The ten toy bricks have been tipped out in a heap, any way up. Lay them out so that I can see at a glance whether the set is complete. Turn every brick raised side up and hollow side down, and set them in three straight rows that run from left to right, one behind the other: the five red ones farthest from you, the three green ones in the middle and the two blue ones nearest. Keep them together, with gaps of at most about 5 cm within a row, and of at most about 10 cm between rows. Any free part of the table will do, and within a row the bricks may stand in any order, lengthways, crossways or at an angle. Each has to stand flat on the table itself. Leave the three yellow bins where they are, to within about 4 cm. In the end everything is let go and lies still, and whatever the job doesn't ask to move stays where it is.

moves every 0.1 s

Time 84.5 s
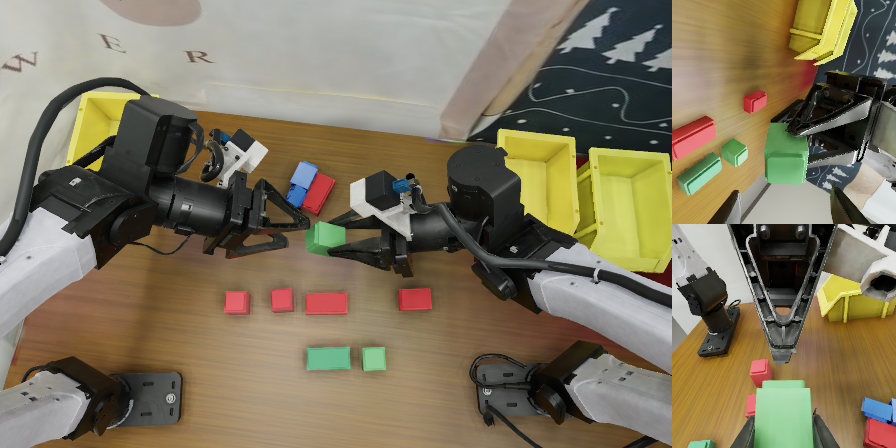C574 R500646285404527498502517598031 L489641286586550490551416516052

L501500498
L501500498
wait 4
L505502500503501499500
L509505500505502498500
L512509499503502499500
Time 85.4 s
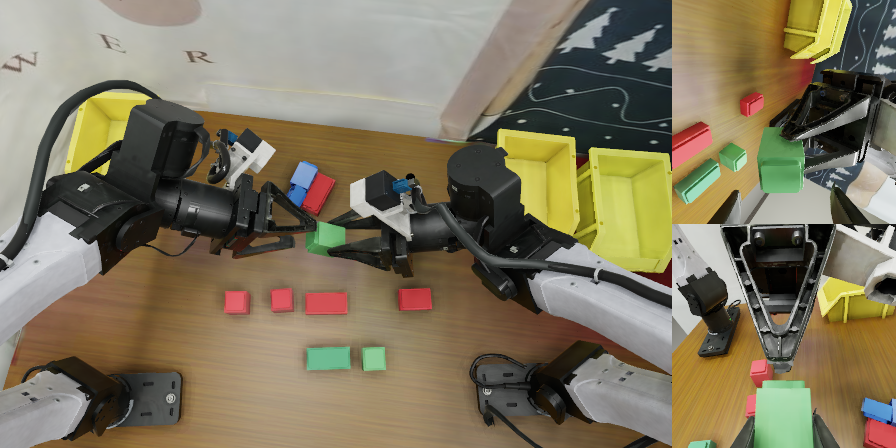C574 R500646285404527498502517598031 L491642286587548490549414511052

L514512498
L513511499
L511509499
L507507501498498502500
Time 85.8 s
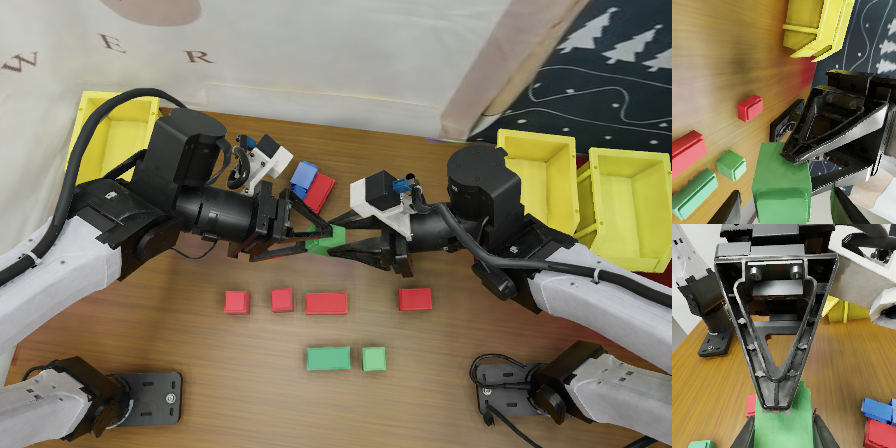C574 R500646285404527498502517598031 L496644285587548489549413510052

L504505501
L501504501499498501493
L501503501499499501493
L501502501499499501460
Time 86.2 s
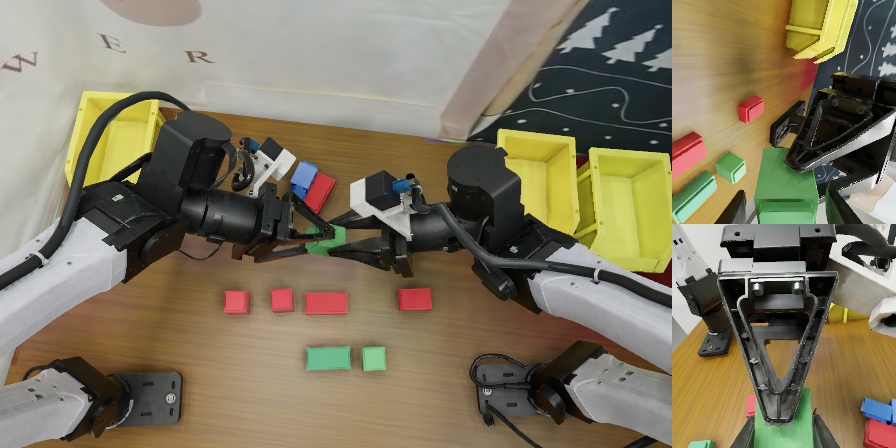C574 R500646285404527498502517598031 L497645285587549489550414511046

L501501501500499500460
L500500501500499500470
L500500501501499500470
R500499501500500500515 L500499501501499500470
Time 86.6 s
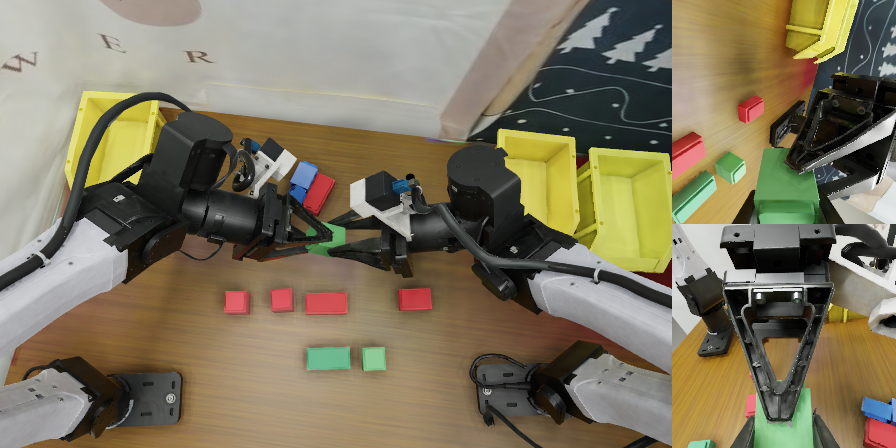C574 R500646285404528498503517598032 L497646285587548489550414512031

R501499500500500500515
R501499501500500500513 L499498501
R502500501 L498495500
R511499501 L490494500502501498490
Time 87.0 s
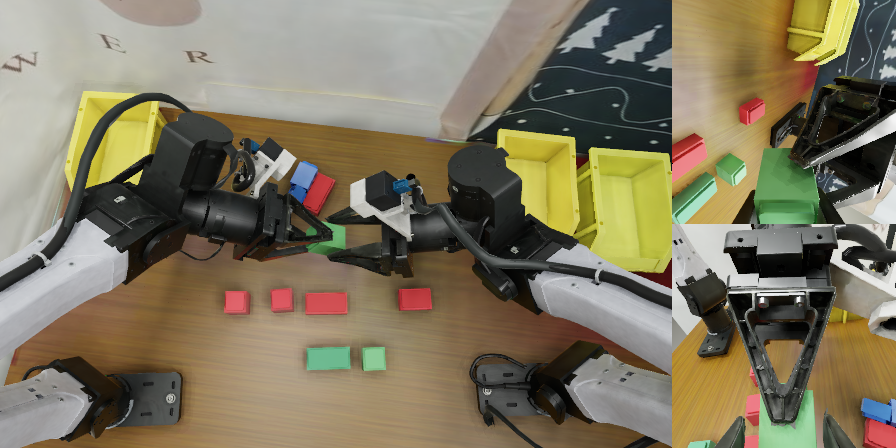C574 R500646285404528498503517598045 L497646285586549490550414512031

R519498501 L481494499503501498490
R524490510502500500500 L472498496504501501490
R524485517505499500500 L468502493505501504490
R509491527507500498500 L476504481507503510490
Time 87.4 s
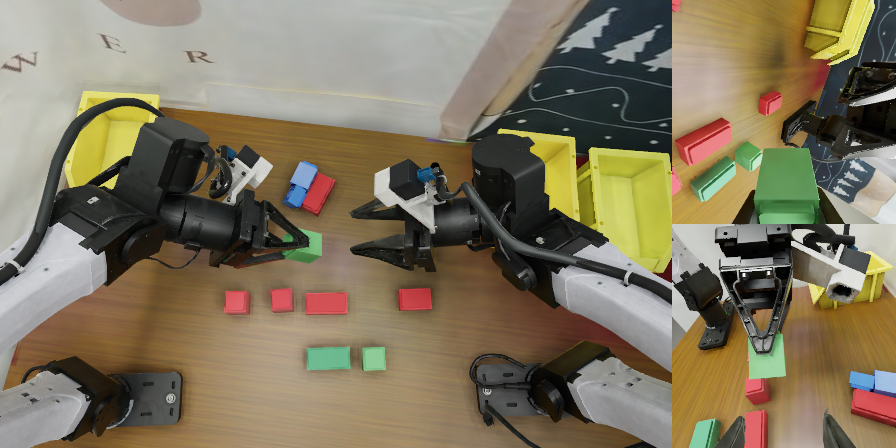C574 R508646289405531500507520598045 L488648282583554490555418515031

R494496534510501497500 L483505471508505515490
R484510536506505491533 L490500472510504518490
R482522537503510486533 L495497476511502520490
R480523538504513483515 L496499478511499522490
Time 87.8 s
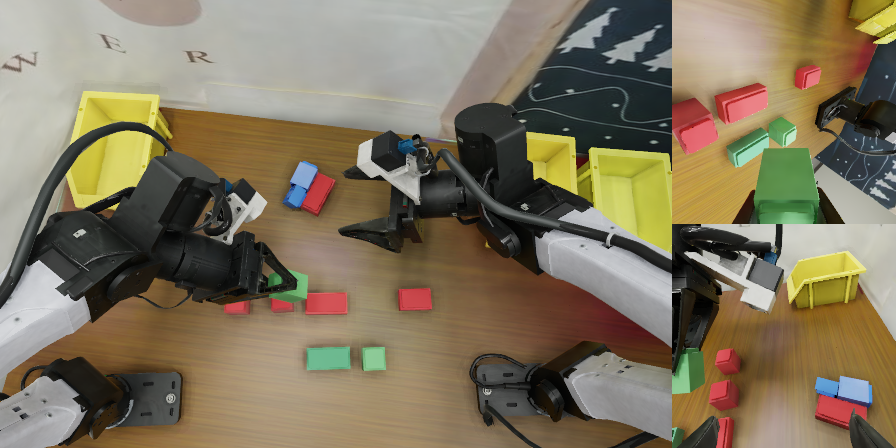C574 R504648299408539507513515598078 L485650269569571487572431507031

R480525539504515482500 L496499479510497522490
R482529538503517480500 L496503480509495523490
R484532536502518478500 L496507481508494524490
R487534531501519478500 L497508484507494525490
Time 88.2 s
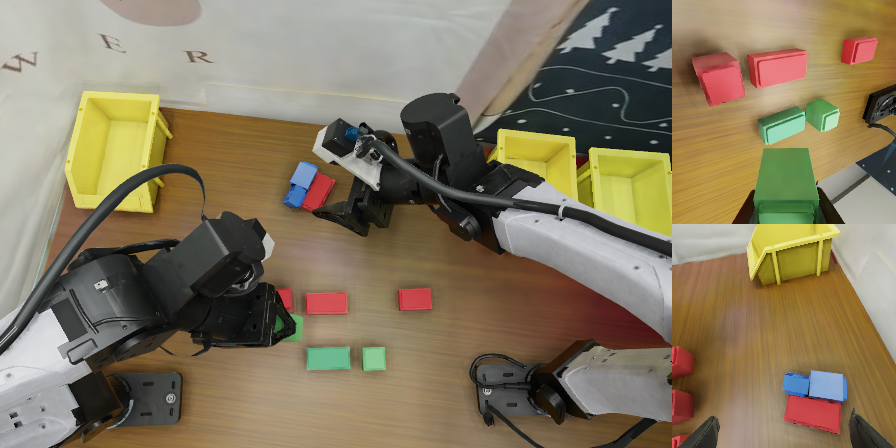C574 R497656307420556519528509596078 L484654257547587488588453500031

R490534529502519479500 L498509486507493525490
R494530523502516482500 L500510490507493525490
R497525519502514486500 L500510491508494525490
R499520513502510491500 L500512496508494523490
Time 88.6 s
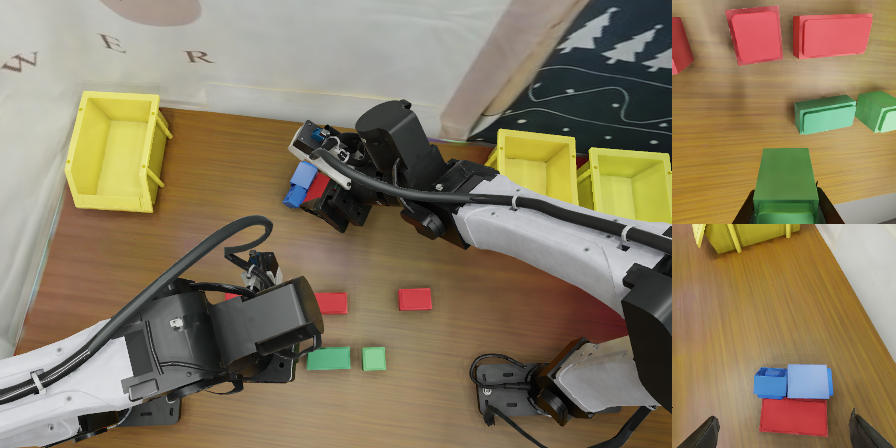C574 R495665311434569529541501591078 L484659249518598491598481498031

R501517508501507494500 L499514498507495521490
R500512506501504497500 L500508503506495514490
R500514504500502498500 L501507505505496508490
R501518501 L503506506504497504490
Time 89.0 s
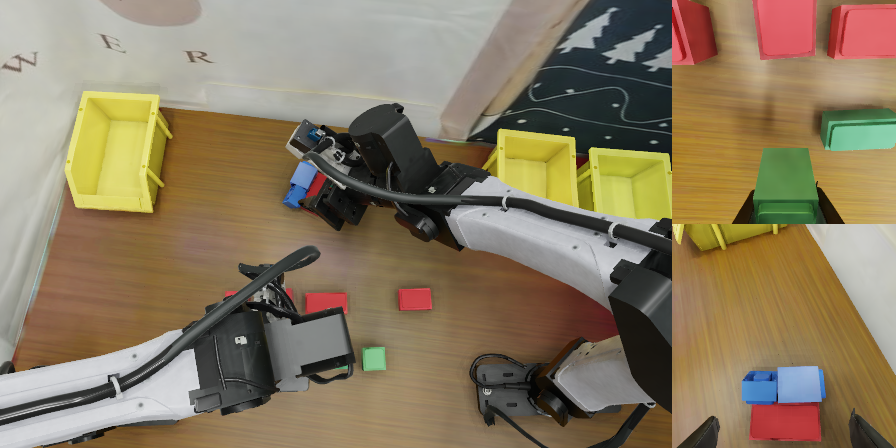C574 R494666313435569533545499590078 L482665247502600495600498501031

R503520499498501497500 L502505504503499503490
R504521497498501497500 L503507504502499502490
R504521497498501497500 L504507504
R504521496497500497500 L502507504
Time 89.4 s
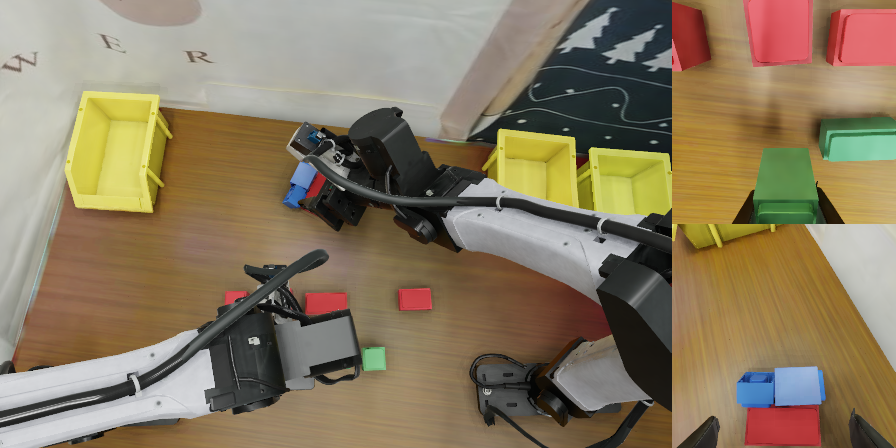C574 R494668313436568534545498589078 L484667248501600497600499501031

R504519496497500497500 L499508503
R503516497497500497500 L499509502
R503514497498500497500 L498508502
R503514497498500497500 L498506502
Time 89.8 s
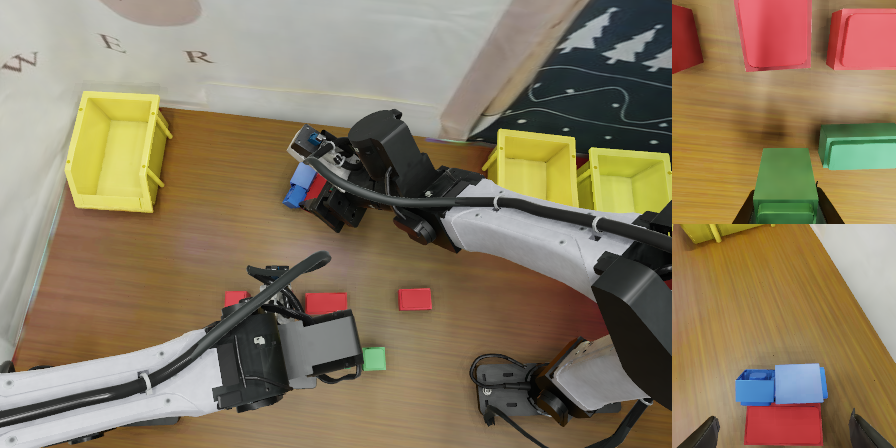C574 R494669313436569534545498589078 L484669248501600497600499501031

R503514497498500497500 L498503502
R503511497498500498500 L498502502
R502507498 L498502502
R500504500 L498504502
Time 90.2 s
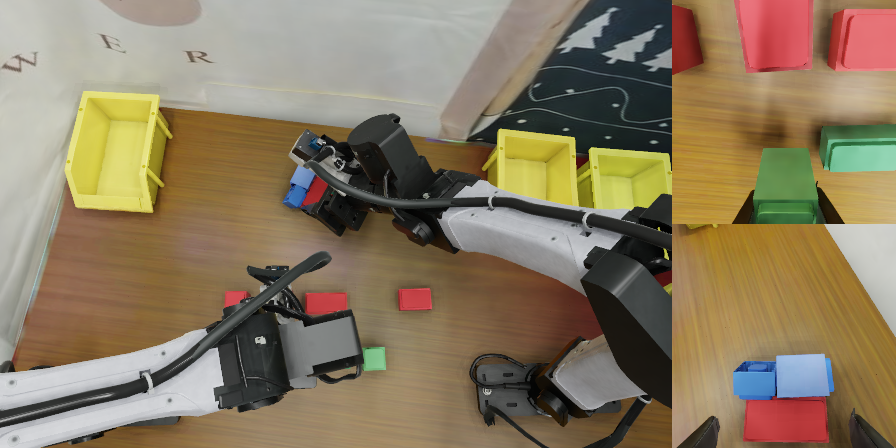C574 R495673312437571532545499589078 L484669248500600497600500502031

R500505500 L498506502
R500505500 L498505501
R501503499 L499503501
hold
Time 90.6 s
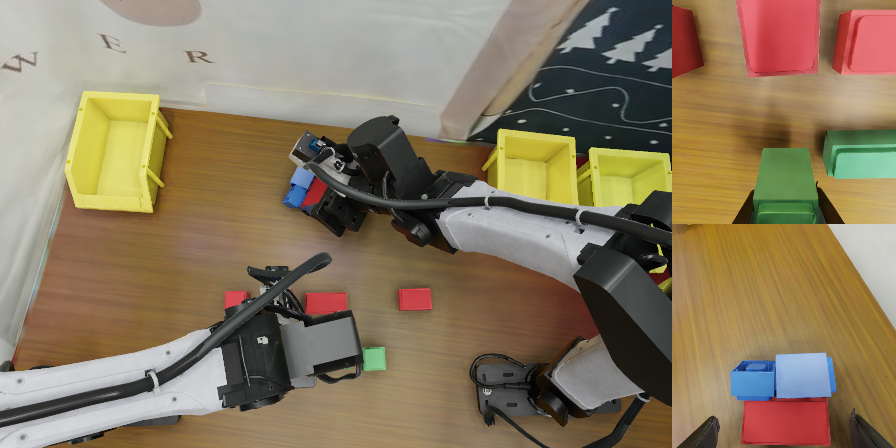C574 R495674312437571532545499589078 L484670248500600497600500502031

hold
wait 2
R500507501 L499506501501500501490
R499513501 L499511500502500502490
R500519500 L497514500
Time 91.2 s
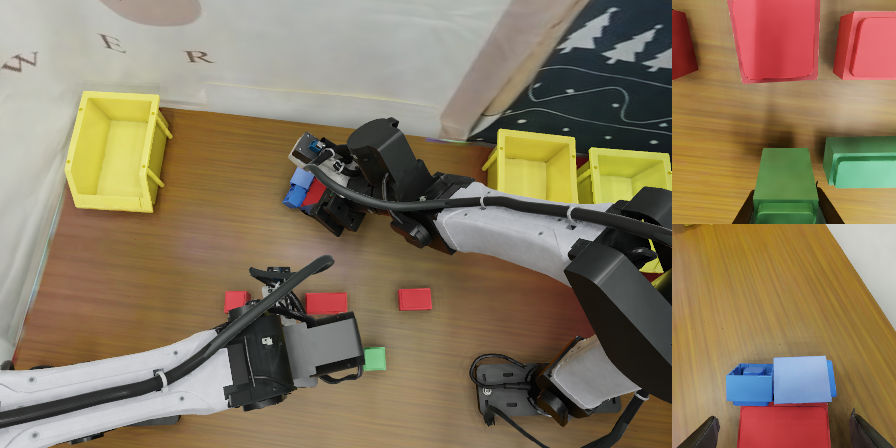C574 R495676313437570533545499589078 L484673248499600498600501501031

R501520499 L497513500
R501514499 L498509500
R501508499 L498505500
R501504500500500499460 L499503500500500500514
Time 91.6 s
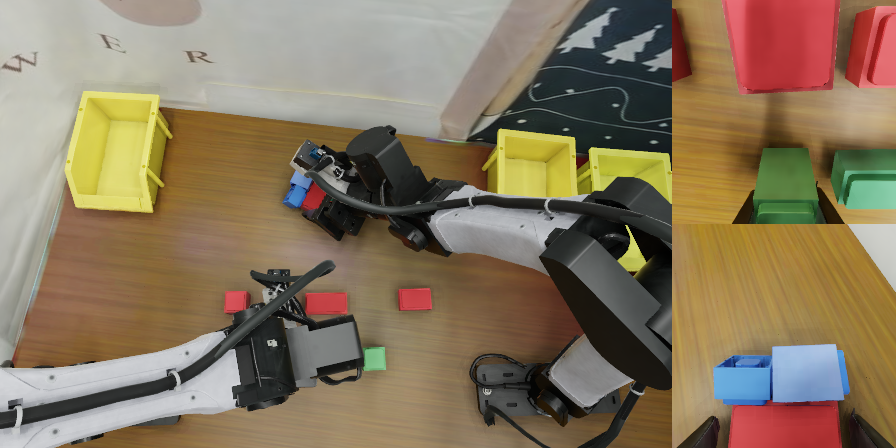C574 R495680312437571532545499589070 L484676248498600499600502502031

R500503500500500500460 L499502500500500500510
R499499501500500500460 L501498500500501499508
R499496501501500500460 L504494501501500498500
R498484502501500501460 L507481501501500496500
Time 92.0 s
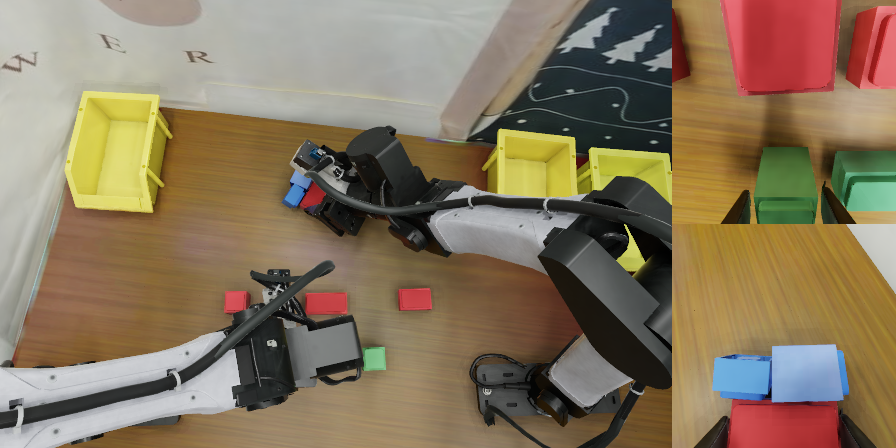C574 R495680312437571533545499589063 L484676248498600499600502502040

R498471502502500501490 L510469502501500495500
R498460496502497503490 L510456506502501494500
R494449493503495505490 L510450510503502492500
R498451486504493506490 L505453520504504493500
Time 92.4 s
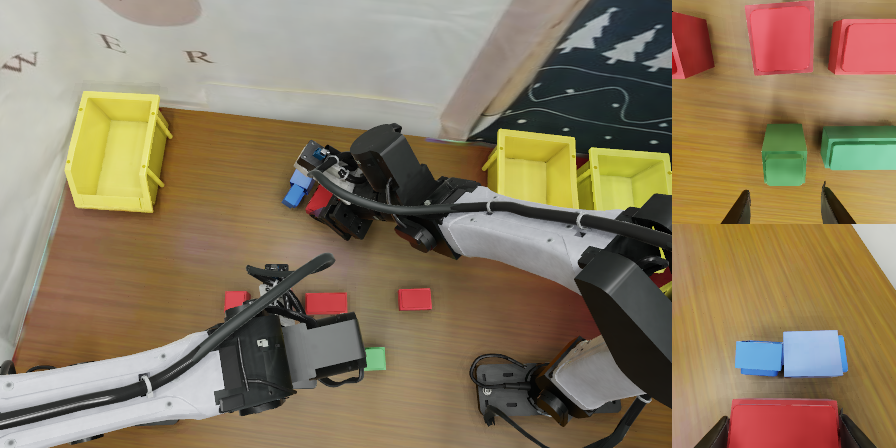C574 R497675309439573530545500590063 L484666249499600500600501501040

R502458477504491505490 L500458529505506494500
R508468470503490505490 L497464537507509495500
R514479463501488503490 L496468539508512495500
R515485462501486502490 L498471539510515494500
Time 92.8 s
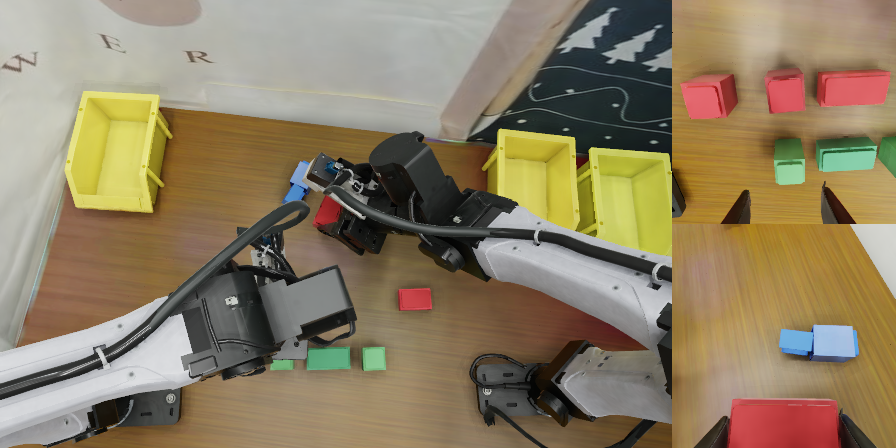C574 R501667300435571526538500593063 L482658259501600505600499496040

R513485462502485502490 L499473539511516494500
R513486461502484503490 L498474535512518495500
R513487461502483503490 L498475533512518496500
R514489461502482503490 L495481528512518497500
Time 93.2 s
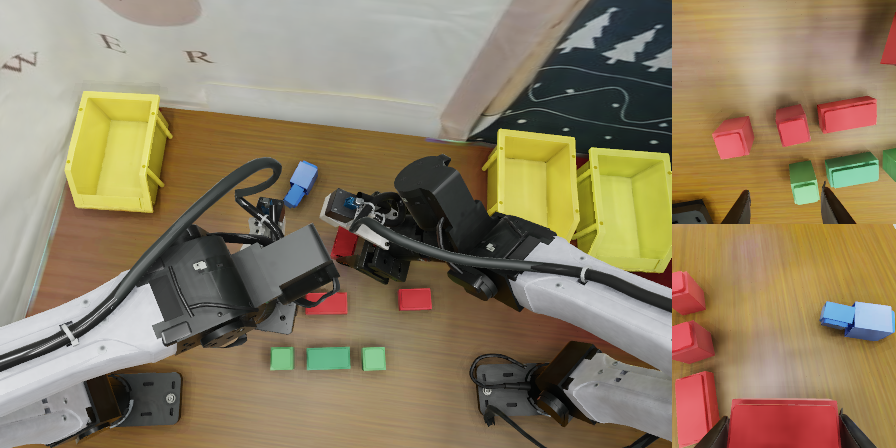C574 R507665289432571518525500597063 L480654269504599512598498482040

R513491462502482503490 L491487524511518499500
R512493463502482503490 L491489520510517499500
R511494465502482503490 L491492518509516501500
R510497469502484503490 L493494516507514501500
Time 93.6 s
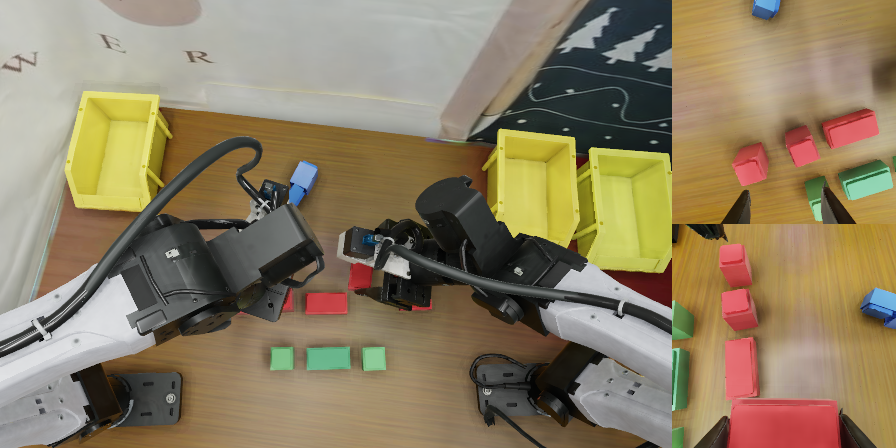C574 R512665279430571508511499599063 L478653275507598520595499468040

R509499472502485503490 L494495514506512501500
R508503476501488502490 L495496512504509500500
R506506480501490501490 L496495511503507500500
R505510485501492500490 L497495508502504500500
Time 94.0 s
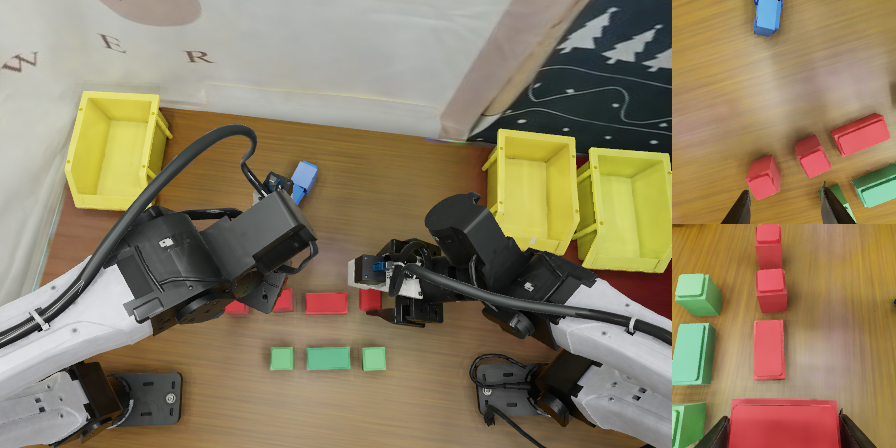C574 R515668272430571502502499600063 L477653278508597522592502461040

R503511490500494500490 L498495505502503499500
R501507494501496501490 L499495503
R500507495500497501490 L499495503
R499506496500497502490 L499495503
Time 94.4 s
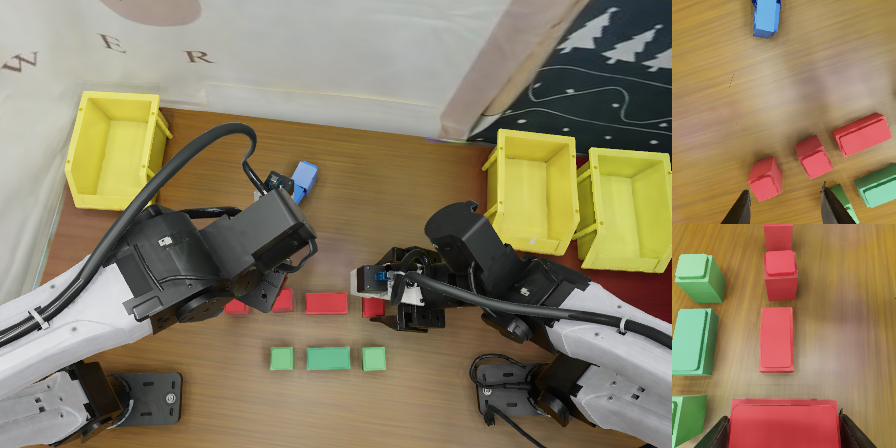C574 R516672271430572501500498600063 L477653278508597522591502459040

R499505497500497501490 L499495503
R499505496499497501490 L499495503
R499505497500497502490 L499496502
R499504497500498502490 L500497501
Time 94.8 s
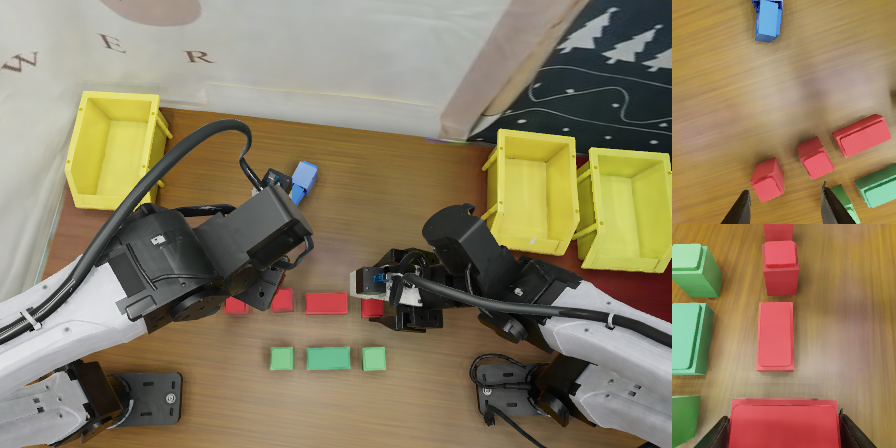C574 R516674271430572501499498600063 L477652279509597523591502459040

R500501496
R499498497
R499497497
R498497497
R498499498
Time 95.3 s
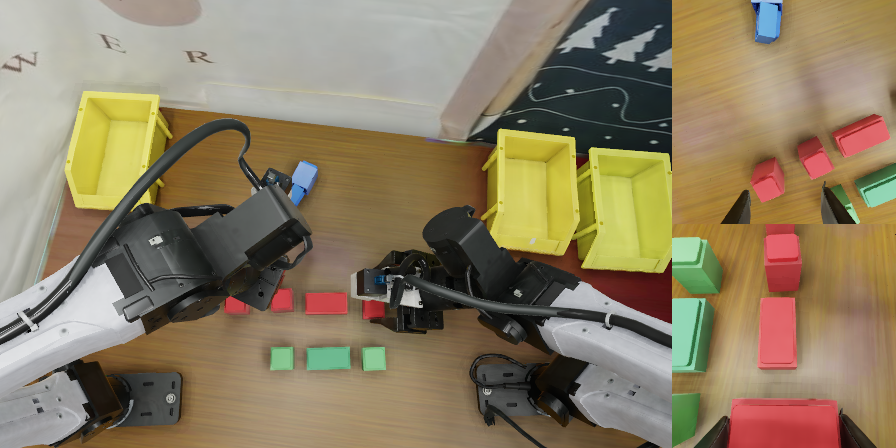C574 R516675271430572501499498600063 L477652279509597524591502458040

R498502498
R499502498
R500502497
R500500498
